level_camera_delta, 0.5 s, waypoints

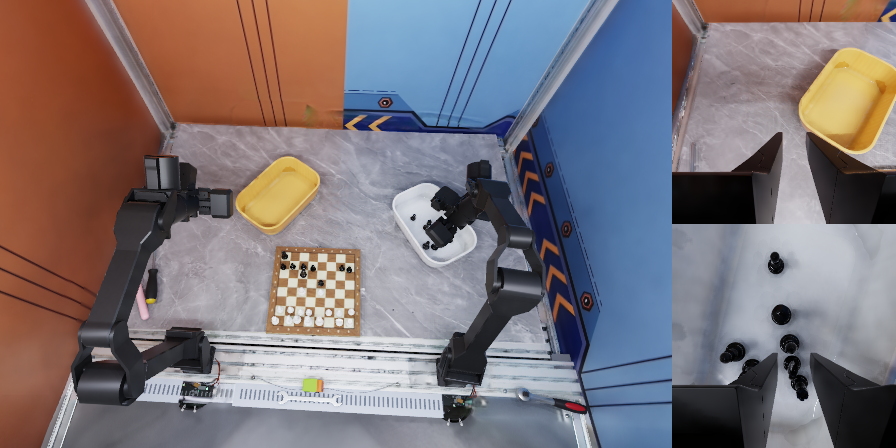R 316 883 470, -17 97 18, 73 0 68, 24. L -303 704 447, 3 75 67, 100 0 -5, 17. Camera 940, 1 88 47, 100 -1 0

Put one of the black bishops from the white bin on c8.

R495525504500501500499 L500500500500500500500
